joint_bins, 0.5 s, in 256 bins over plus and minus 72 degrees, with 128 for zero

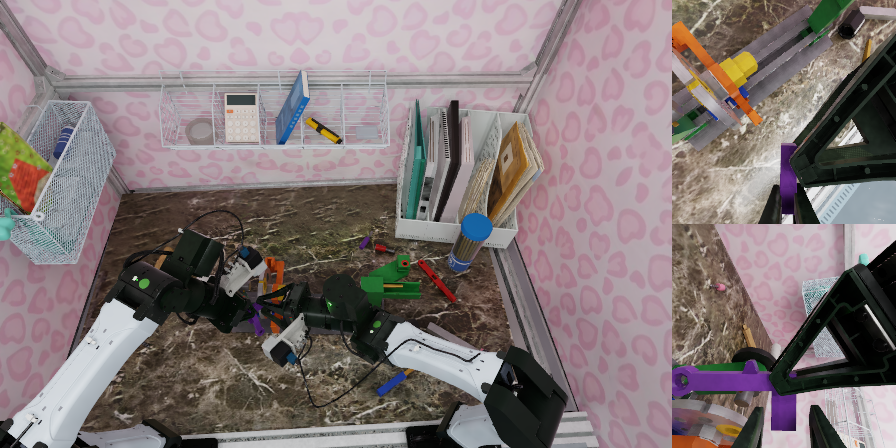R joints 50 81 49 20 -23 -81, 232 79 252, 27 94 -19, 28 11 95, 32. L joints -31 77 84 -73 20 5, 220 107 251, 13 -49 -86, -67 -68 28, 9. Camera -88 -45 979, 57 -3 -82, -5 -100 0

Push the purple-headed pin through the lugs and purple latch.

123 114 121 120 125 128 90 128 128 128 128 128 128 0
